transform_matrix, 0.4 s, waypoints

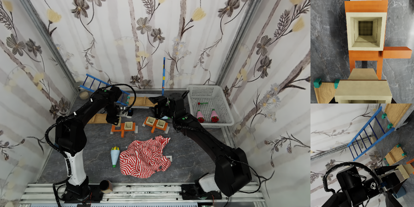R 376 -47 282, 64 71 -30, -40 -3 -91, 51. L 374 174 119, 2 -3 -100, -100 -3 -2, 49. Camera -123 -67 891, 63 0 -77, -1 -100 0
right matrix: 0.657 -0.403 0.636 0.376 -0.704 -0.028 0.710 -0.047 -0.268 -0.915 -0.302 0.282; gripper: 0.051
left matrix: 0.026 -0.999 0.020 0.374 -0.999 -0.027 -0.032 0.174 0.033 -0.019 -0.999 0.119; gripper: 0.049

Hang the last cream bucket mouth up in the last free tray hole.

right matrix: 0.661 -0.409 0.629 0.377 -0.697 -0.025 0.716 -0.047 -0.277 -0.912 -0.302 0.281; gripper: 0.052
left matrix: 0.032 -0.999 0.002 0.367 -0.999 -0.032 -0.007 0.178 0.007 -0.001 -1.000 0.119; gripper: 0.038
